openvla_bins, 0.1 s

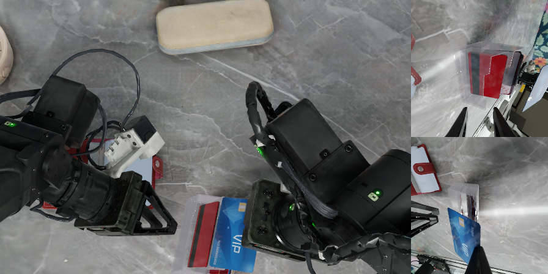R 65 110 631, -33 28 90, 92 30 24, 2. L -58 111 690, 72 44 53, 64 -14 -76, 31. Camera 752, 0 -35 -94

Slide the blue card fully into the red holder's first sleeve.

128 128 128 129 128 128 0 126 127 127 128 128 127 85
